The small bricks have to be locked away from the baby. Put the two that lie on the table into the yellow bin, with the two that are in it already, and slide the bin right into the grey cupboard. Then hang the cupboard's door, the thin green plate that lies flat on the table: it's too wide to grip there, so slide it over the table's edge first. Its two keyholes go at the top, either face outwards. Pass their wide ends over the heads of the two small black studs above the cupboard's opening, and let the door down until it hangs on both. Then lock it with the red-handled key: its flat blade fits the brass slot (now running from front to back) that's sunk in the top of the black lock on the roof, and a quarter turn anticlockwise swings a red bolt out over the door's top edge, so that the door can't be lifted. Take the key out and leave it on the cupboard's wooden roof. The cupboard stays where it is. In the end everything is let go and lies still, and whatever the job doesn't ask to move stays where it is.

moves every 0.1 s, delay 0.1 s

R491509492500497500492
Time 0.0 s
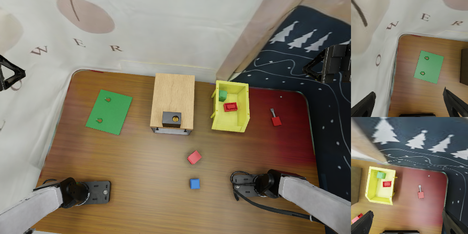C574 R585579306498589545600500504092 L410574299500588547600500501092

R482518484501494500492
R475520479503492500500
R473517477505492501500
R473517477505492501500
R474520478504493501500
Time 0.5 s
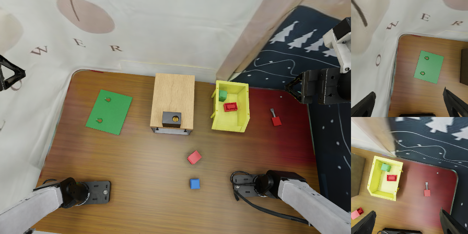C574 R577588298493590544599500514084 L410574299500588547600500501092

R474521479503493501500
R474521479503494501500
R475520479503494501500
R476520479504495501500
R476521480504495501500
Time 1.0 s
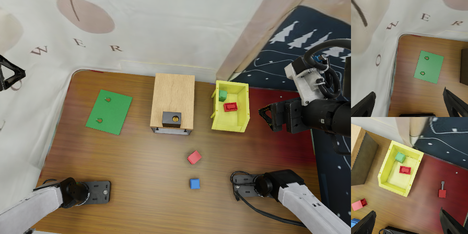C574 R565599288486589544596501528084 L410574299500588547600500501092

R477521480503496501500
R478521481503497501500
R478521481503497502500
R479521482504498502500
R479521482503498502500
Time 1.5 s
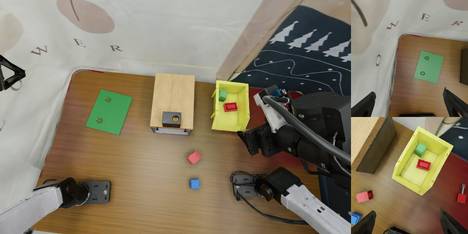C574 R553610278479587544591501543084 L410574299500588547600500501092

R479521483504499502500
R479520483504499502500
R479520484504500503500
R478520485504500503500
R478520485504500503500
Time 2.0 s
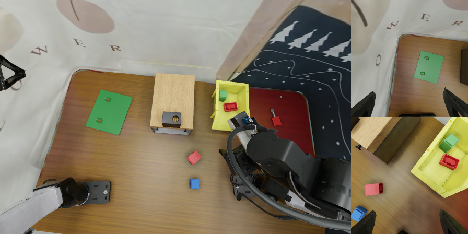C574 R543620268474587542584500554084 L410574299500588547600500501092

R478521485504500503500
R478522485504500502500
R480520486503500502500
R486513492503501502500
R488510494503501503500
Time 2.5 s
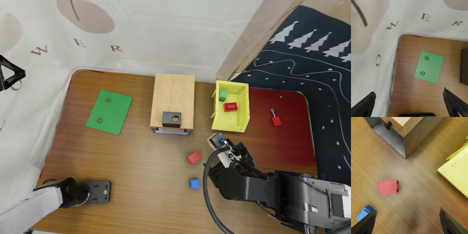C574 R533631259468586541578499562084 L410574299500588547600500501092

R488508495503501503500
R489509494503500502500
R490507495503500502500
R492505497503500502500
R493503498502500502500
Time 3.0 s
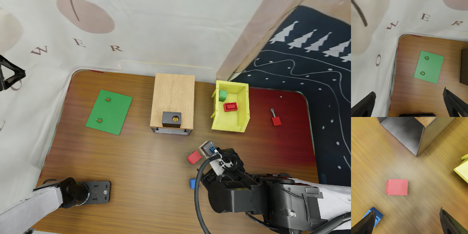C574 R528636255466585541576499565084 L410574299500588547600500501092

R493503498
R493502498
R493503498502500502500
R494502498503500502500
R496500500503500502500
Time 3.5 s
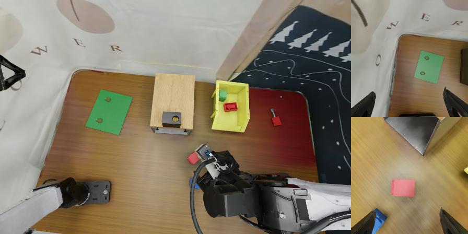C574 R526638253465585541575499566084 L410574299500588547600500501092

R497498501502501502500
R497497502502502502500
R497497502502501502500
R497496502502501502500
R497496502502501503500
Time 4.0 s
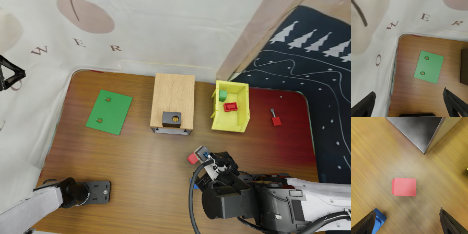C574 R526639253466585541575498566084 L410574299500588547600500501092

R497496502
R498497501
R499498501
hold
hold
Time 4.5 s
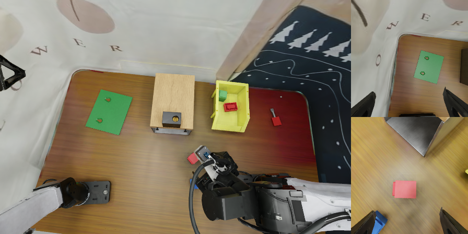C574 R525638253465583543576498566084 L410574299500588547600500501092

hold
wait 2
R494512502500501500500
R489521504500503500500
R494522505500503497500
R500522507500502495500
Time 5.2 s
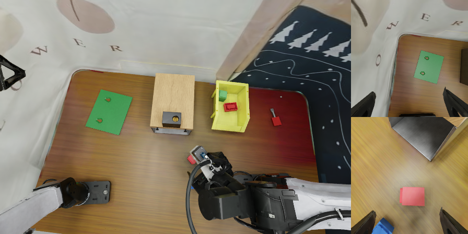C574 R521641253462582543576501565084 L410574299500588547600500501092

R498517510500502498500
R498517509500501497500
R500517507499499495500
R501514505499498496500
R500512504499498496500
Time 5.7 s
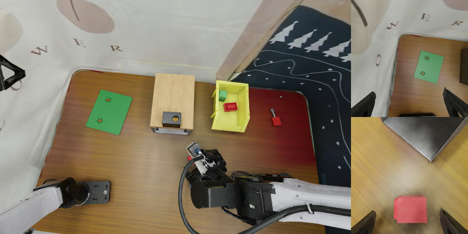C574 R519647257464582545578501562084 L410574299500588547600500501092

R500511503499498496500
R499511503499498497500
R498511503498498497500
R500511502498498496500
R501509501498498496500
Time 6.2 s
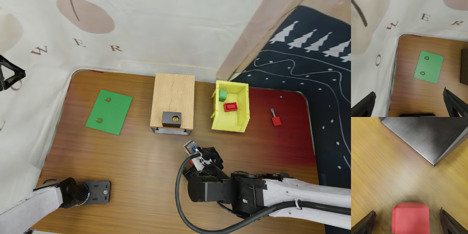C574 R517650259464582545578500563084 L410574299500588547600500501092

R501506500498498497500
R501505499
R501504499
R501504499499499498495
R501504499499499498495
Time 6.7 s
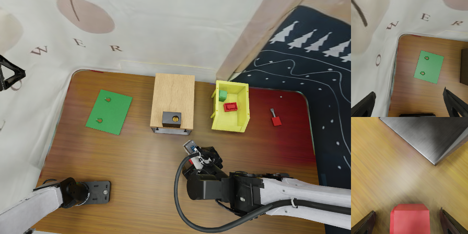C574 R518651259465582544578499563083 L410574299500588547600500501092

R501503499499499499490
R500502500499499499490
R500501500499500500490
R500501500500500500490
R500500500500500500490
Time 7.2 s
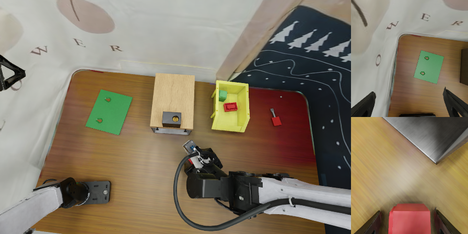C574 R518651259466583543577499564068 L410574299500588547600500501092

R500500500500500500490
R501500500500500500490
R501500500500500500490
R501500500500500500490
R501500500500500500490
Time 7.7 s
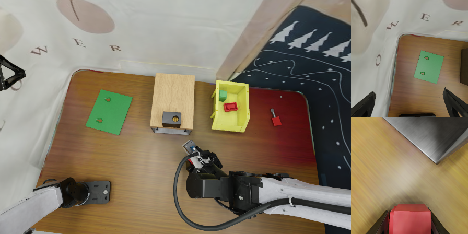C574 R518651259465583543577499564047 L410574299500588547600500501092

R500500500500500500490
R500500500500500500490
R500500500500500500495
R500500500500500500495
R500500500500500500495
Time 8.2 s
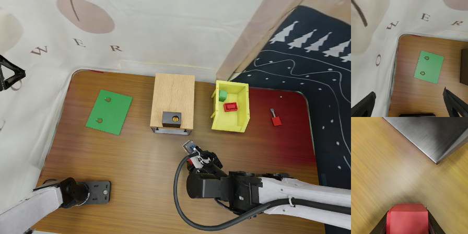C574 R518652259465583543577499564043 L410574299500588547600500501092

R500500500500500500505
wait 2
R502487502500501500500
R504473503500502500500
R510461512500508502500
R509452521501513507500
R516450529502518508500
